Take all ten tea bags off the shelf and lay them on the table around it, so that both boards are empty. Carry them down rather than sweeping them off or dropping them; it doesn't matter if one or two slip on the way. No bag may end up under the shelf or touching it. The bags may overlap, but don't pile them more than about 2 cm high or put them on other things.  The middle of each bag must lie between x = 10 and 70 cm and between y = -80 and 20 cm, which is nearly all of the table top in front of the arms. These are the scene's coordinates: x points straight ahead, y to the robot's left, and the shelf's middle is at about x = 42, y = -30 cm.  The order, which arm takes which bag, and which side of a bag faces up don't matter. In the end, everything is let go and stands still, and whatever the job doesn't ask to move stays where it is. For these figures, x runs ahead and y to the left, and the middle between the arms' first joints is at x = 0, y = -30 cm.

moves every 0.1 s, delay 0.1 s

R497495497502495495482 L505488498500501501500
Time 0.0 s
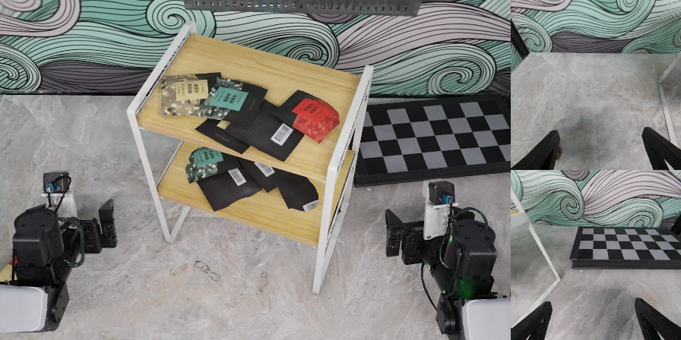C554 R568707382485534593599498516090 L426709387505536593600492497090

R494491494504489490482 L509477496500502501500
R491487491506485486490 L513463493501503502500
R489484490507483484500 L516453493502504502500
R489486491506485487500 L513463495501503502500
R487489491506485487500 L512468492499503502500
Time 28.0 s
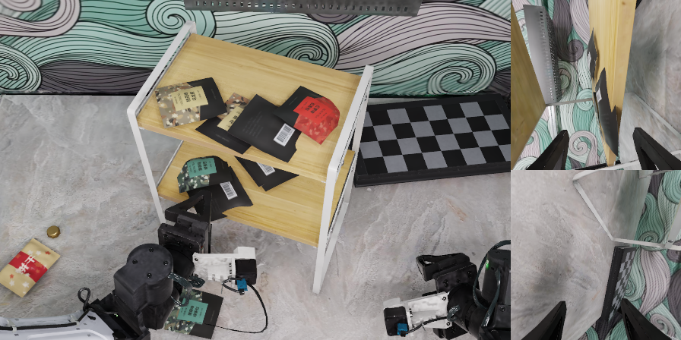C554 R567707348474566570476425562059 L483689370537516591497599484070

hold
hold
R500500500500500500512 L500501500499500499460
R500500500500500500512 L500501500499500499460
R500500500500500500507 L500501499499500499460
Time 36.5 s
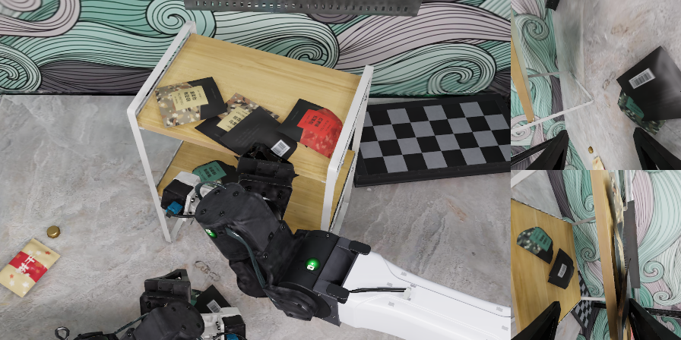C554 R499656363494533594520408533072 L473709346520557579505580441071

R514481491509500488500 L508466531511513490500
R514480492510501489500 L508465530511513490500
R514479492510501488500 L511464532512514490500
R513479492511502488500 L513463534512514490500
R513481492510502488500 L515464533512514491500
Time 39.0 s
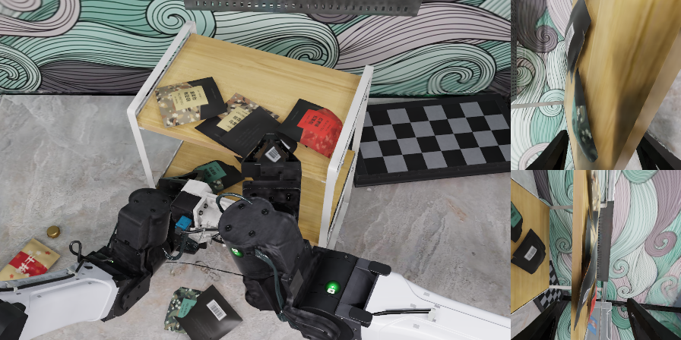C554 R504646360501516599498401516072 L481697383542538583510589455071

L505493502
L503496501
hold
L500502499
hold
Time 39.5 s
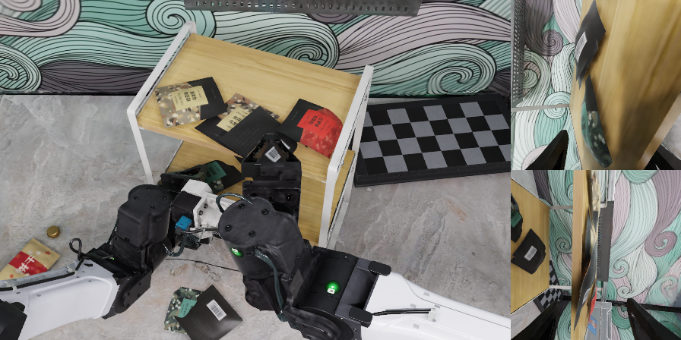C554 R504646360501516599498401516072 L482694384543535583511589456071

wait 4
L500516500
L500531500
L500531499
L498526497
L497524496
L494524484
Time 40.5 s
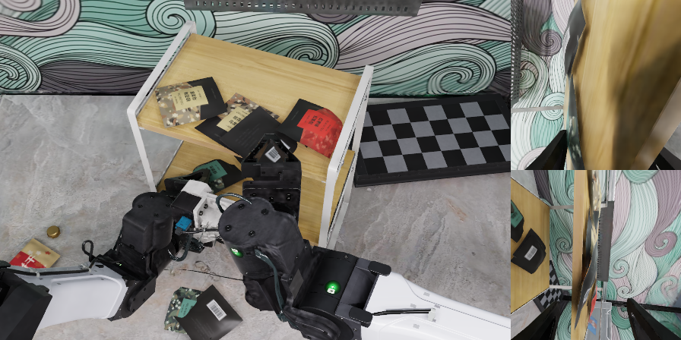C554 R505646360501517599498401517072 L483699386544533584512590458071

L492523471496500502500
L489523461494499503500
L488523456493499504500
L490514468492499504500
L491505480492498504500
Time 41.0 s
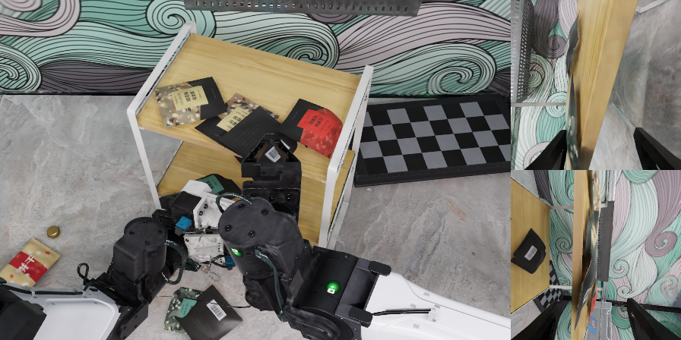C554 R505646360501517599498401517072 L482699378545528585513592463072

L490498489498499506500
L490491492505501507500
L489484494512502509500
L488481494516502510500
L489475495519502510500
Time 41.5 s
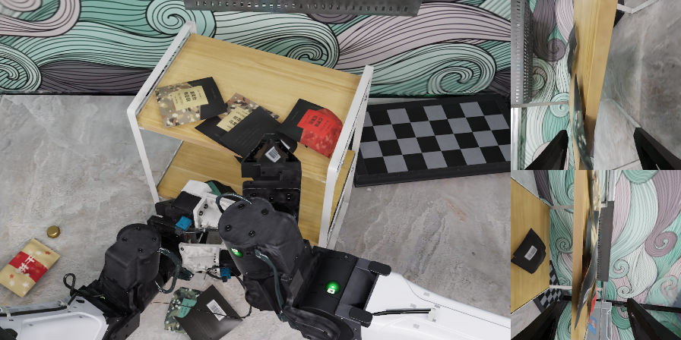C554 R505646360501517599498401517072 L480697373545529584505593465072

L489469497522502509500
L491475498517501506500
L493482498511500503500
L495488497506500501500
L495492497504500500500
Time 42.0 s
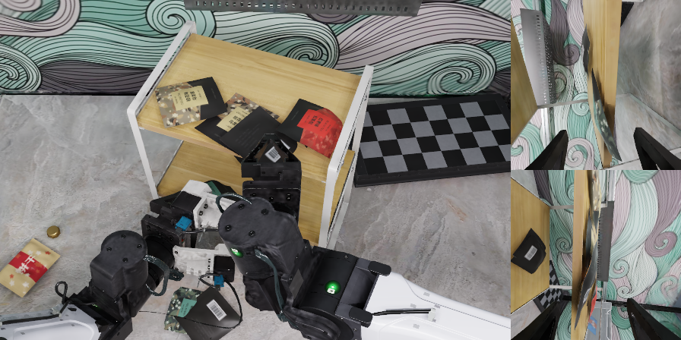C554 R505646360501517599498401517072 L479691373546518587496598481072

L495494497503500500500
L495496497
L497496497
L498496498
L499498499
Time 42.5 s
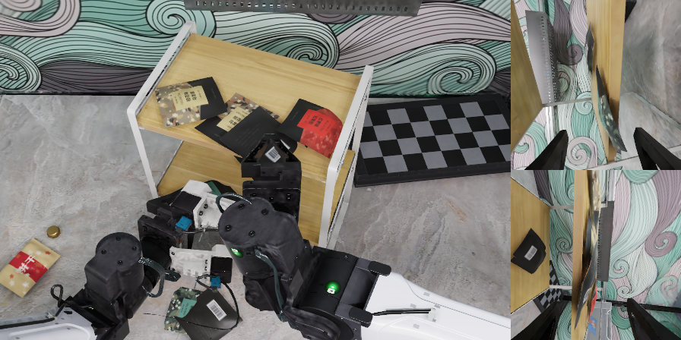C554 R505646360501517599498401517072 L478689372546516588496599484072

hold
L500502500
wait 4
R498504505496499505500
R495507509492498509500
R493511513489498513500
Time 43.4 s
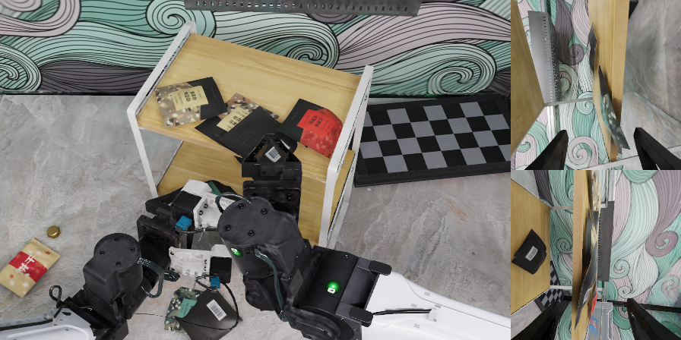C554 R504646360500517599499401517072 L477688372546515588496599485072

R491518516486497514500
R489527517484497513500
R488530517482497512500
R490539511486497508500
R492549506490498504500
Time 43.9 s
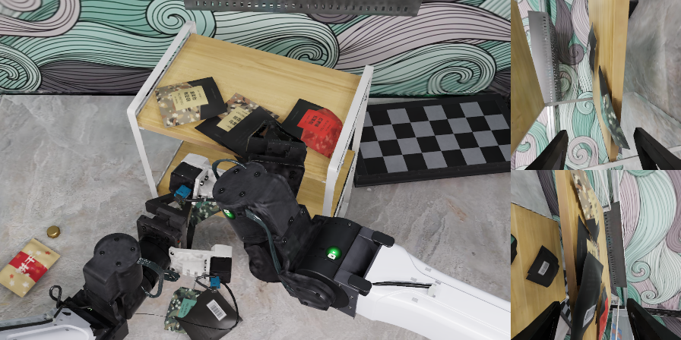C554 R502647365494530595519407531072 L477688372546515588496599485072

R495545502494498501500
R496537502496499500500
R495523504
R494522498
R494522492497499499500
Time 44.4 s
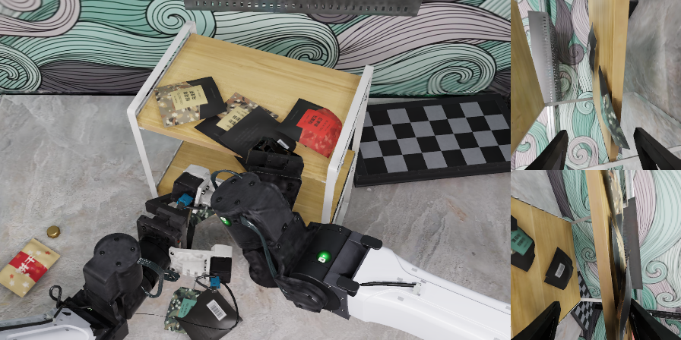C554 R501656366492534594523409534072 L477688372546515588496599485072

R494522488496499497500
R494522484496498496500
R496514487496498495500
R499505491496499494500
R504497493500500490500
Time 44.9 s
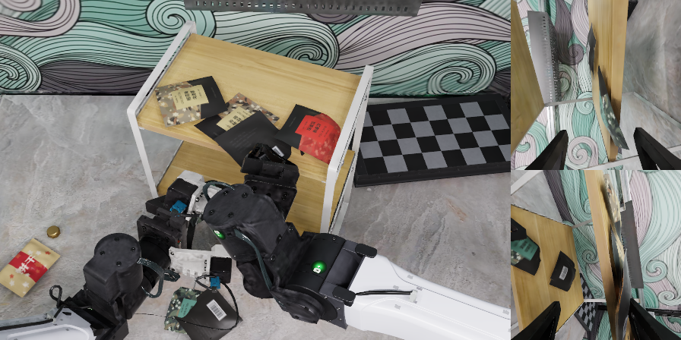C554 R499656363491533594526409534072 L477689372546516588496599485072

R507490493505501486500
R510484495510503483500
R514478496513505482500
R516474496515506482500
R517473496515507482500
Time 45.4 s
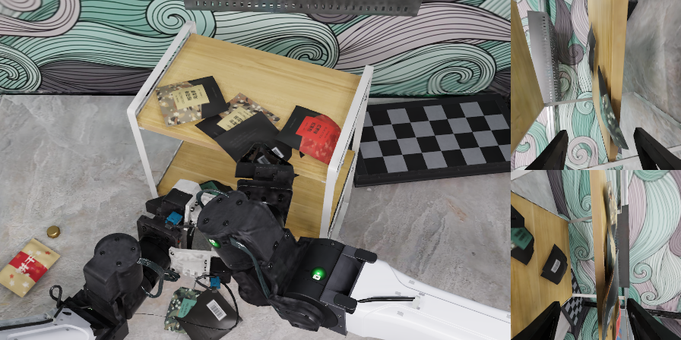C554 R500652361496528596511405528072 L477689372546516588496599484072

R513481498511506486500
R509488499507505491500
R507495500504503495500
R505499500502502497500
R504500499502502498500
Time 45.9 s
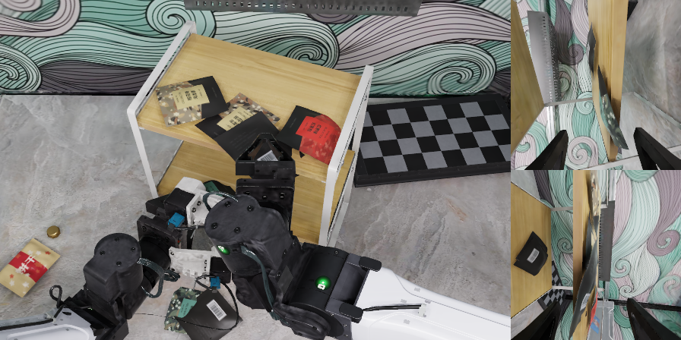C554 R503646360502518598500402518072 L477689372546516588496599484072

R504500499
R503500499
R502500500
hold
hold
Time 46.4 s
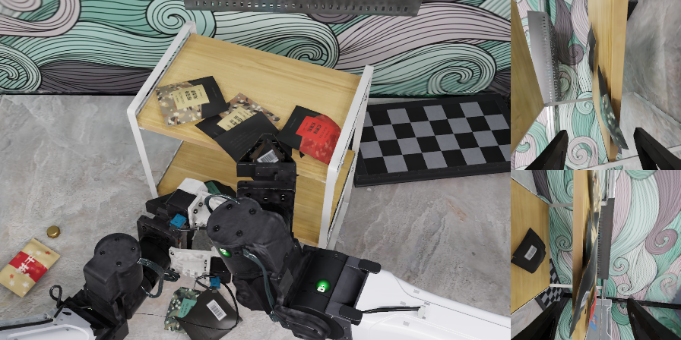C554 R504646360504516599499401516072 L477689372546516588496599484072

hold
hold
hold
R500501500499500500460 L500500500500500500460
R500501500499500500460 L500500500500500500460
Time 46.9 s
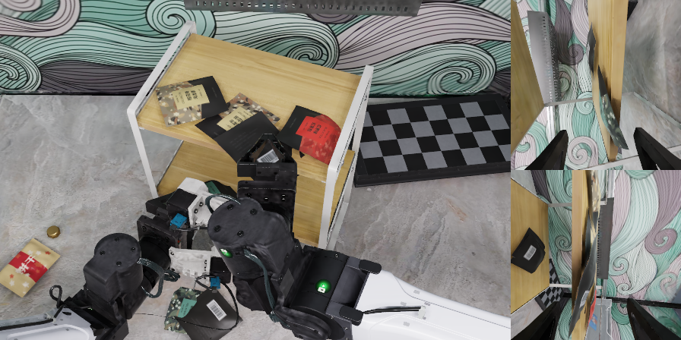C554 R504646360504516599499401516063 L477689372546516588496599484062

R500501500500500500460 L500500500500500500460
R501500500500500500466 L500500500500500500468
R501501500500500500476 L500500500500500500478
R501500500
hold
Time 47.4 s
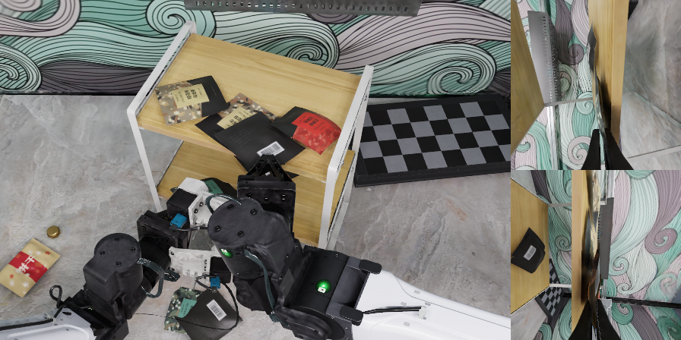C554 R504646360504516599499401516003 L477688372546516588496599485003

hold
R495492500 L499498495500502500498
R489483499 L497496490500505499498
R475479499 L496493483501508499498
R462481500 L495491479501510499498
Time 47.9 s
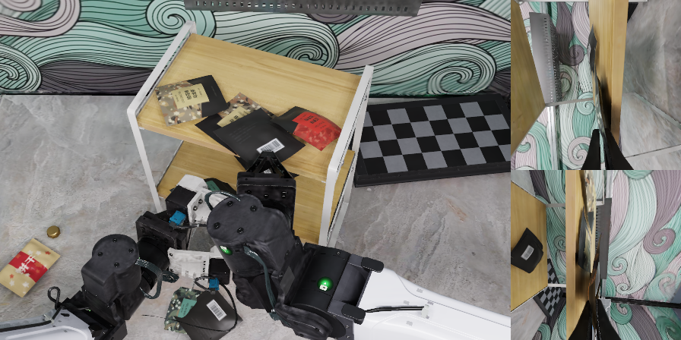C554 R504644360504516599499401516003 L477688372547515587496599485003

R458493496499499498498 L495488474501512499498
R461501491498499496498 L494488470502513499498
R474501478499497497498 L492493469501512500498
R485496467500496499498 L492498471500511501498
R493496469500496500498 L495502477499509502498
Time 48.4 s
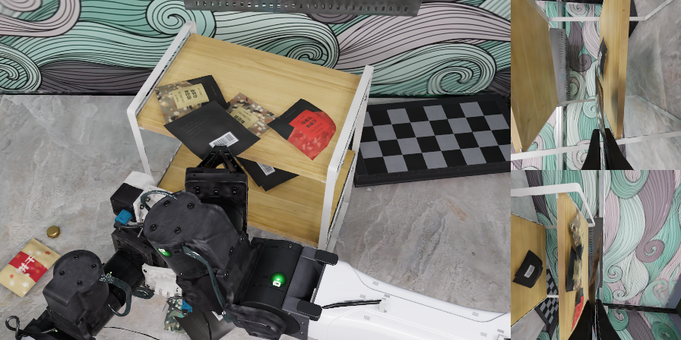C554 R489637357500515599501401515003 L473683363556510582499599488003

R508497468500495500498 L494506480498508503498
R521498468499495500498 L492508481497507503498
R528501467499494500498 L489509481497506503498
R529505469498494500498 L488511483497504503498
R530515473497495498498 L487514485497504504498
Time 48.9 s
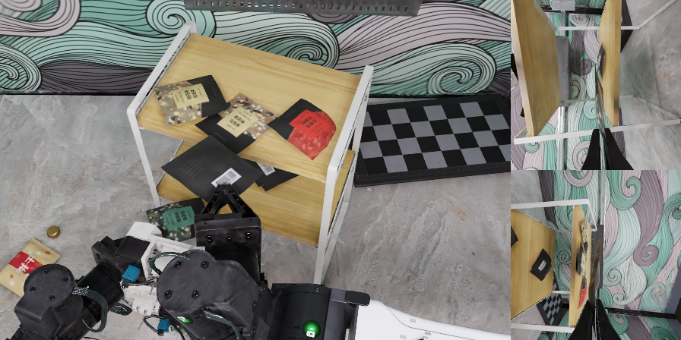C554 R492637341489516598499401516003 L468682355561510579499599488003

R530522475496495496498 L486517487496503504498
R521519483497497496498 L490514490496503504498
R521522485496497497498 L490514490496503504498
R522526486495497497498 L489515491496503504498
R526533483494497495498 L484518491496502504498
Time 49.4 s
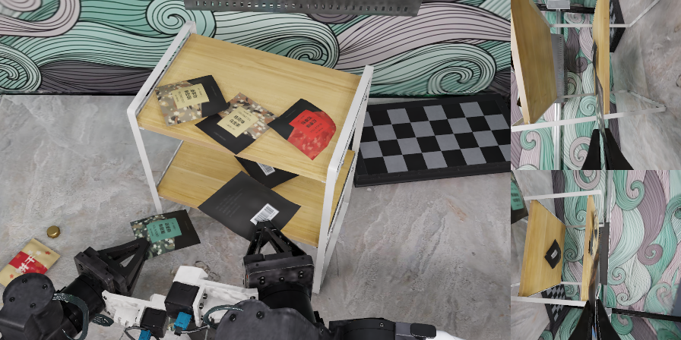C554 R503642332483520597496402519003 L461685353560514578497599485003

R520525487495497496498 L490516491496503504498
R519528489495498497498 L491517493496502504498
R520534490494498496498 L491517496496502504498
R523540488493498495498 L486520499496500504498
R517531490494498496498 L489515499497500504498
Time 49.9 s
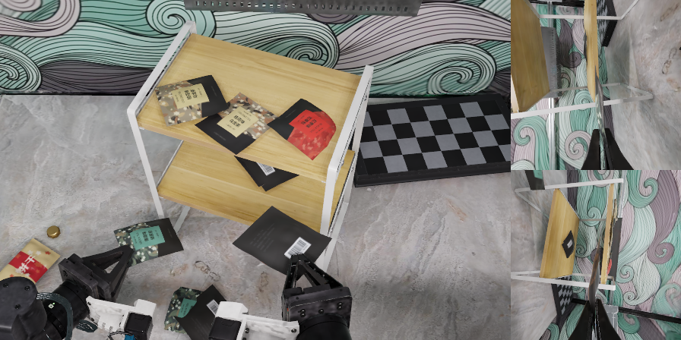C554 R513653327482525595493403524003 L455689352558518580494598482003

R517532492494499497498 L491517499496501504498
R518536493494500497498 L490516500496501504498
R522542493493500496498 L486519501495500504498
R517533494494500497498 L491516500497500503498
R516533496494501497498 L492515501497501503498
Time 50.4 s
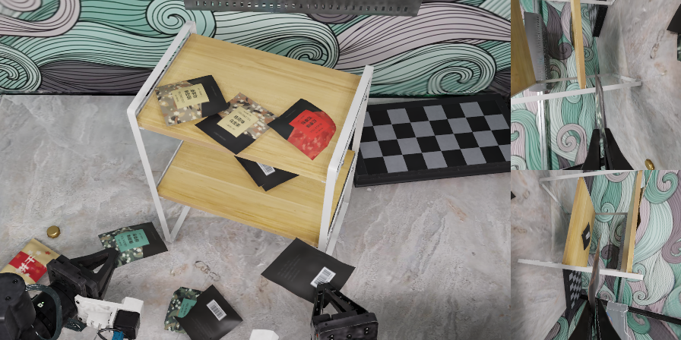C554 R522665324482531593490405530003 L448695354553525581492597475003

R517536497494502498498 L492515503497500504498
R520543497493502497498 L488514506498499504498
R516533498494502497498 L492508505500500504498
R516532500494503498498 L492506507501499504498
R517535502494504499498 L492506509501499504498
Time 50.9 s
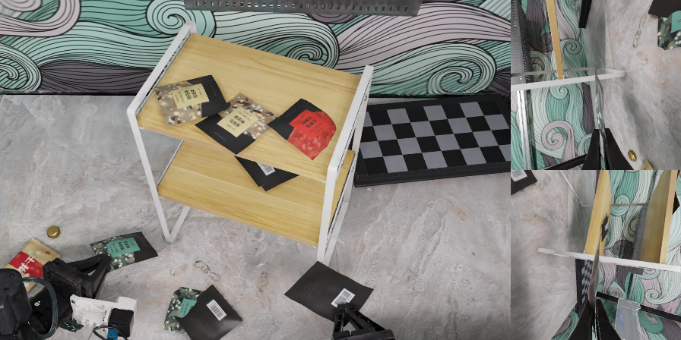C554 R529678323485537592489407536003 L444704356549534580490594466003

R521543503494505498498 L488507512501497504498
R515532503495505499498 L489503511502497504498
R513530504495506501498 L489502513502497504498
R514532507495507502498 L489500516503497505498
R519540509494508501498 L487504519502495505498
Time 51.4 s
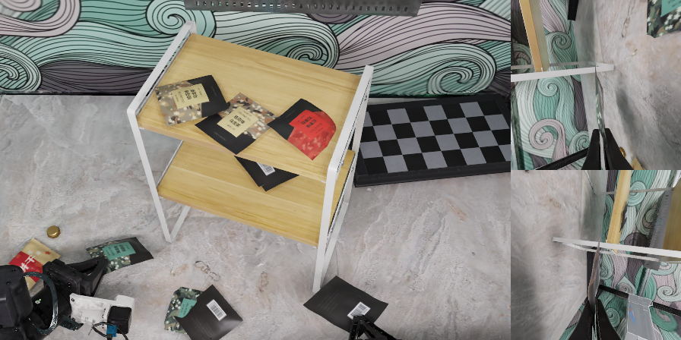C554 R537691324492541591490409541003 L440710358545540580490591460003

R513530506495506501498 L489500516503496505498
R510528507496507503498 L490500515503496505498
R510531509496508503498 L491502516503495505498
R514538511496510502498 L492506516501495505498
R511530509497508502498 L493504514502496504498
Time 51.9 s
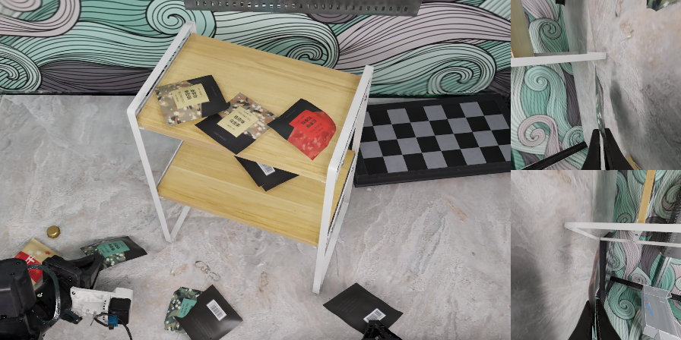C554 R545704328502545589497411545003 L437716362538545581489589456003

R504526507497507503498 L495500513503497504498
R500523506498506504498 L496499513503497503498
R500523505498506503498 L498499512503497503498
R501520504498506503498 L498499510502498502498
R501517503498505503498 L499498509502498502498
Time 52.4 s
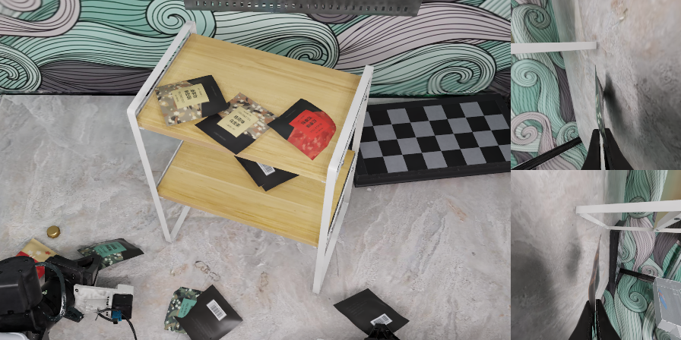C554 R548714330511547588501412547003 L435721365533548581488587453003

R500514503499505503498 L499497509502498501498
R501513502499504502498 L500497508
R502513502498504501498 L500497508
R503512502498504501498 L500498507502499501498
R504513502498504500498 L500499507
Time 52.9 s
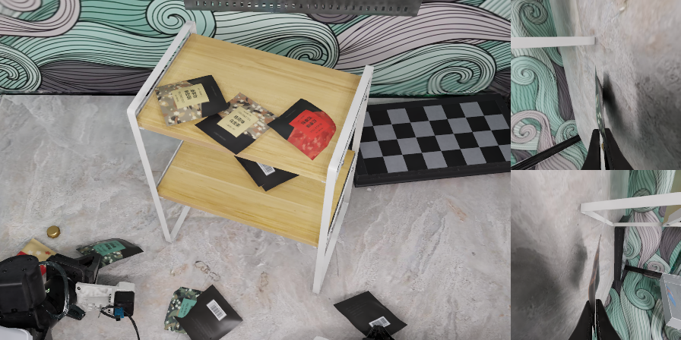C554 R548718331513548587506412547003 L434722366530549582488587452003

R503511501498502500498 L500498505
R503508500 L500498504
R501505500 L501498503
R501504500 L501498503
R501504499 L501498503
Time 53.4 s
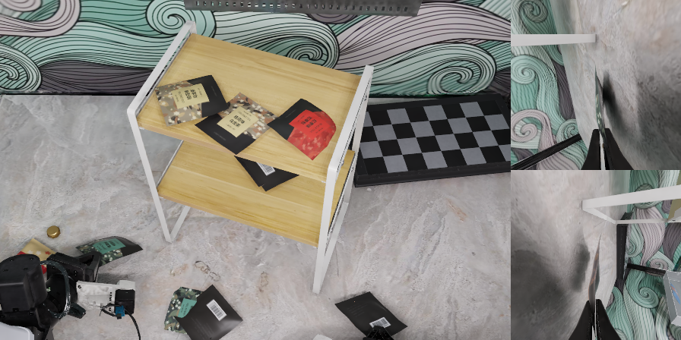C554 R549720332515548586509412547003 L434722367529548583488588453003

R502505499498501498498 L501498502
R502504499498500498498 L501499502
R502503499
hold
hold
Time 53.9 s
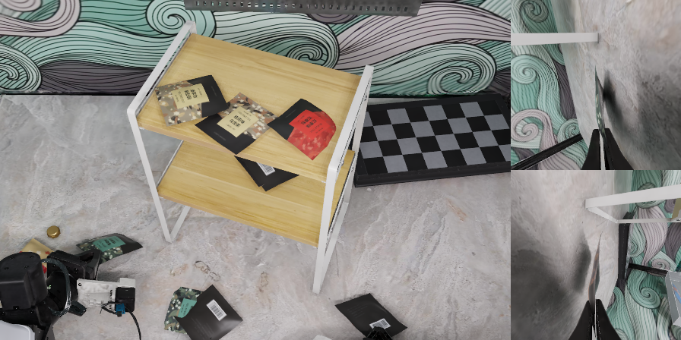C554 R549721331515549586509413548003 L434722368529548583488588454003

hold
hold
R501506500494500500540 L501505500494500502540
R500513501488500501540 L501510500488500504540
R498511496483499502540 L498508495482500506540
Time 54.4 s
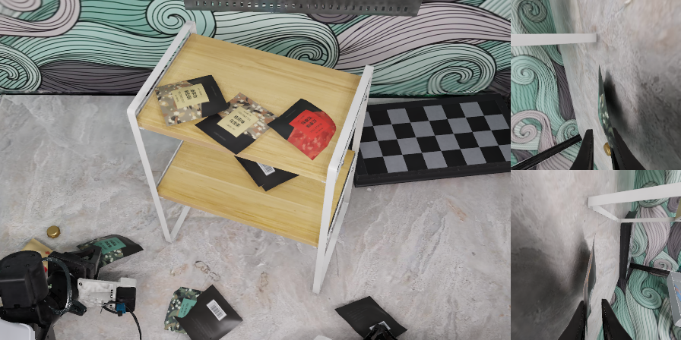C554 R550722331516552584509414551028 L434722369529550582488587451029

R494506491480498504519 L495506488479499508540
R489500480484497504512 L492503477482500507534
R489499471488497503500 L492505467484500505515
R493500476492498500500 L499499463488501502500
R498499486495500500500 L507487467492501500500
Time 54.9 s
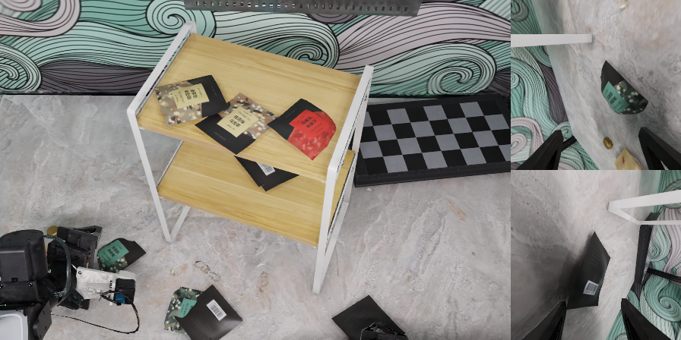C554 R548723328513566574512424565059 L434719367526562574483579441083

R500496497497502500500 L517480473495501498500
R497495501 L524478479496501497500
R494493502499500501500 L526477484496500496500
R493493503 L524474489497498496500
R493493503500498501500 L523472491497497497500
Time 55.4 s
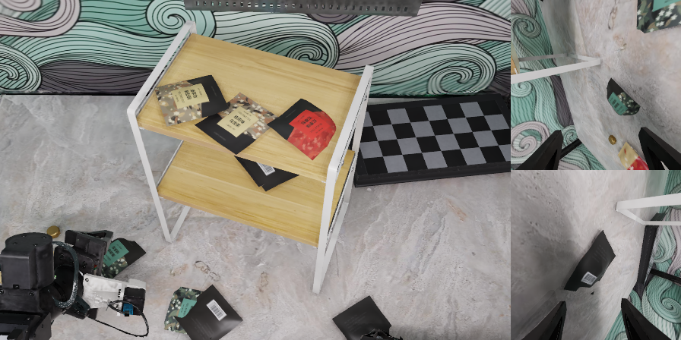C554 R547723324513569571510427568059 L443708359531562572482578440083

R493492503 L524471492498497497500
R493493502 L513481494498496498500
R492492503 L512482494499496498500
R492492503500498501500 L515479494499496498500
R492492504 L523470495501498497500
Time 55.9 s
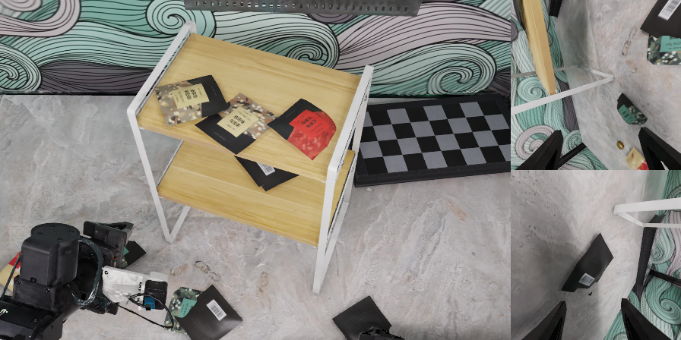C554 R546722325512569571509428568059 L453699356534562571484578440083

R493493503 L515474498502498497500
R492492502500497501500 L513475498502496497500
R491491502501496502500 L515475496501497497500
R490489502501496502500 L524467495502498496500
R491491502501497502500 L515474498502497497500
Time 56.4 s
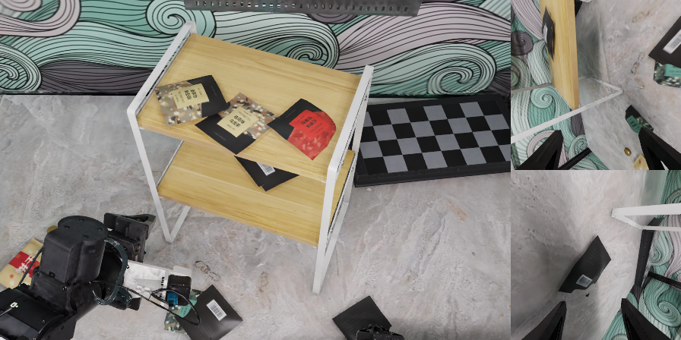C554 R546721325511569572508428569059 L463688354538559571486580441083

R491491502 L514478499501497497500
R491491501501497501500 L516479498500497498500
R490489501501497501500 L524471496501498497500
R491490501 L516476498502498497500
R491490502501497501500 L514476499502496497500
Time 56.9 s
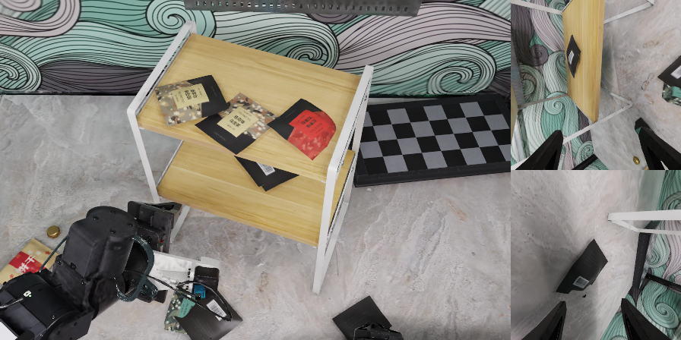C554 R545719326510569572507427568059 L473679353542556571488581443083

R491490501501497501500 L516477498501496497500
R491489501501496501500 L524470497502497496500
R491490501501497502500 L516475499502498497500
R490490501501497502500 L514476500502497497500
R490490501501497501500 L517476500502497497500
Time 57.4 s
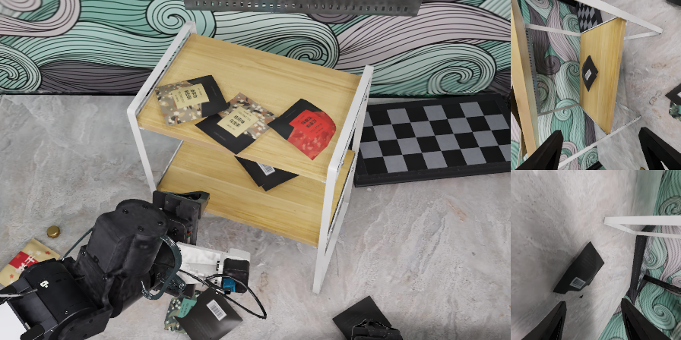C554 R543717326508568572505427568059 L484668351546553572491583445083

R489489501501496501500 L525471499502497496500
R490491500501496501500 L517477500502497496500
R491490501501496501500 L516477503502496496500
R491488501501496501500 L518476504502496496500
R491486502501496502500 L527470504503498496500
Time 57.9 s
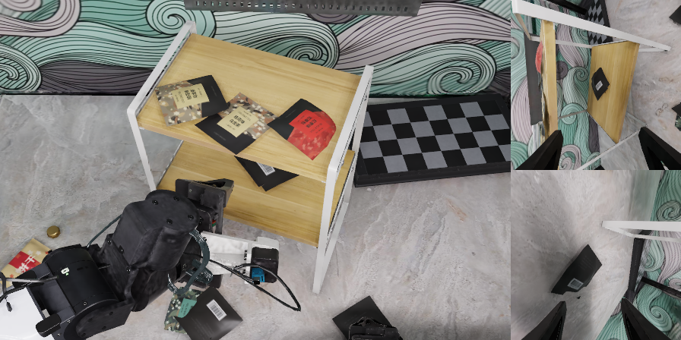C554 R542716326507568573503427568059 L494660350548550572495584446083

R491484502501496502500 L531472509503498494500
R491484502502496501500 L530475515503497494500
R492487502501497501500 L519484515502497495500
R493487502501497501500 L517490522503497496500
R493487503501497501500 L516492529503498497500
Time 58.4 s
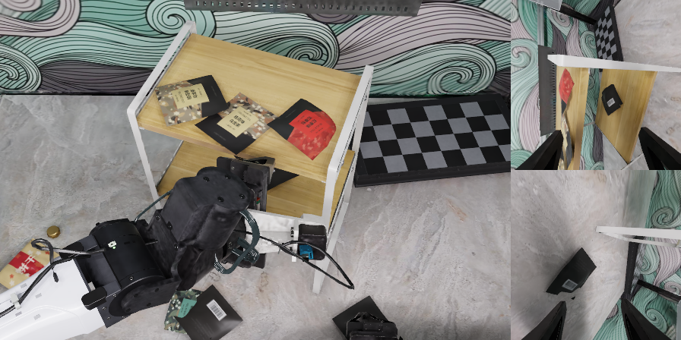C554 R541712327504567574501426567059 L507653353550547573498584446083

R492486502502497501500 L519492535503498496500
R492488502501497501500 L513491527503498497500
R494490502 L511491522504500497500
R494490502 L510488519504501497500
R494489502501498502500 L511488521504501497500
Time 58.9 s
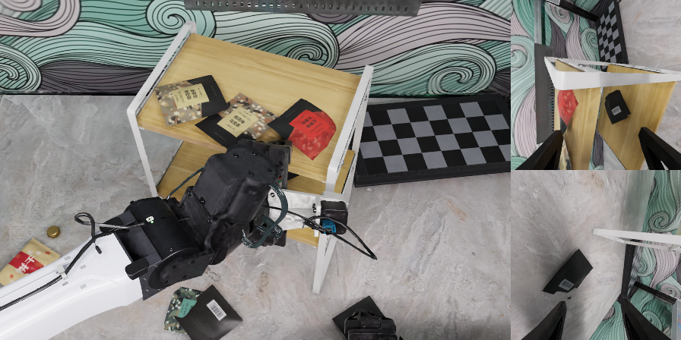C554 R540711327503567574499426567059 L512655362548548574500584446083

R493490502501498502500 L510491521504500498500
R494490502501498502500 L508493517503500498500
R494491502 L506492515503500498500
R494491502 L505491514503500498500
R494491501501499503500 L504490514504500498500
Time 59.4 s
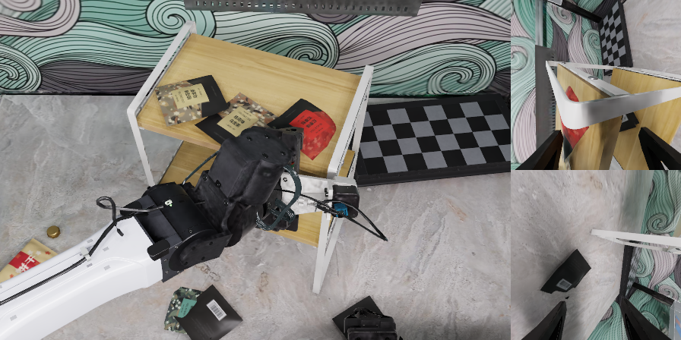C554 R540709327502567574498426567059 L516655368549547574501584446083

R494491501501499503500 L504491514504501498500
R494491501501499503500 L504492513503501499500
R494492502 L503492511503500499500
R494492502 L502491508503500499500
R493492501 L500493506503500499500
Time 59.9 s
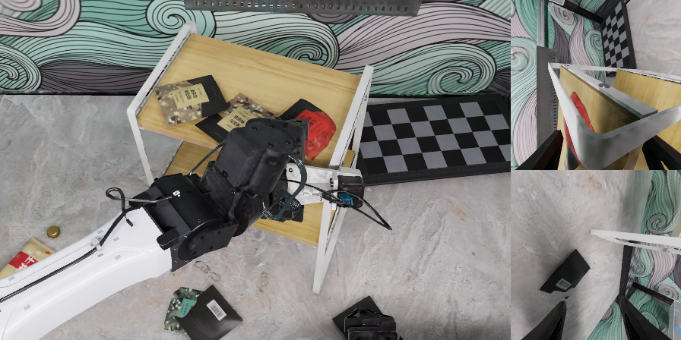C554 R540709327502567574498426567059 L518654371549546574501585447083

R493492501 L499493506503500499500
R494493501 L499493506503500499500
R497497501 L499493505503500499500
L500493505
L500495504
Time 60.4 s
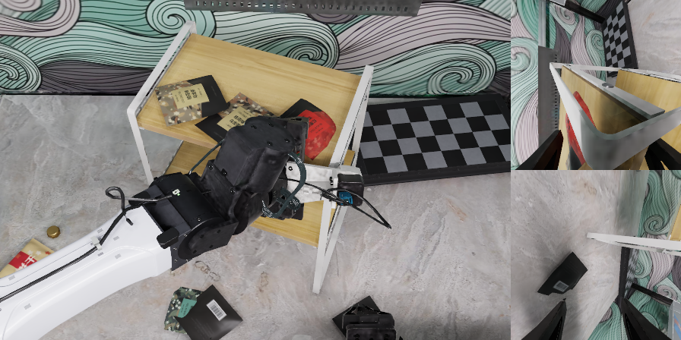C554 R538707328500566575499425566059 L518654371549545574501585447083

L500496502
hold
hold
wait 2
L500516500
L501530500
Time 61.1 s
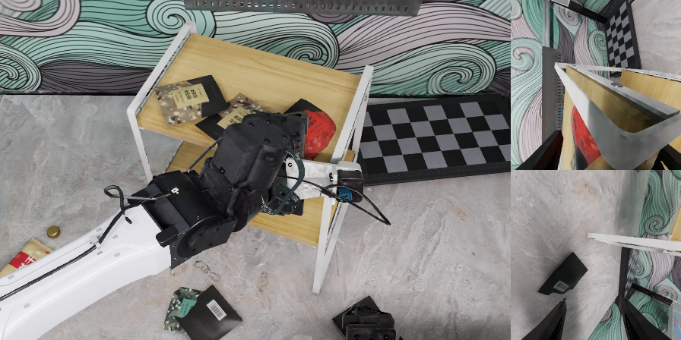C554 R538707328500566575499425566059 L518652372550543575502586449083

L500532499
L499527499
L497525497
L487525488497500503500
L477525480496500505500
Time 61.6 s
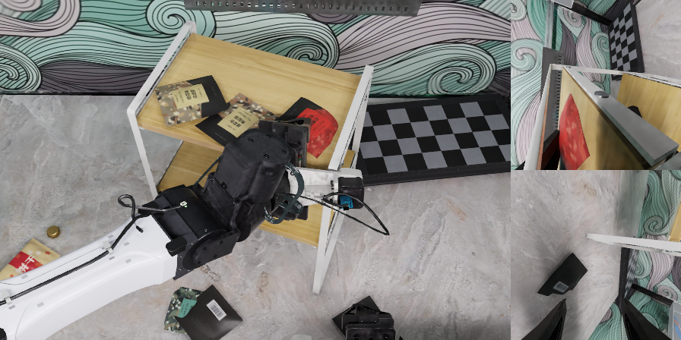C554 R538707328500566575499425566059 L520656373552538577506588453084

L468525473494500506500
L464525470493500507500
L464525471493499507500
L465525471493499507500
L474516479493499507500
